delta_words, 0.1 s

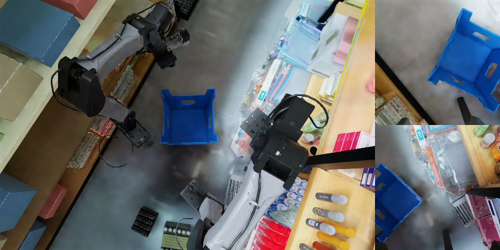R 225 576 122, 32 89 31, 70 0 -71, 92. L -76 739 453, 27 95 16, 45 2 -89, 55. Camera 1359, 0 97 24, 100 0 0

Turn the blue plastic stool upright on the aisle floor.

L right 18 down 72 away 22 tipaway 1 cw 9 open 1
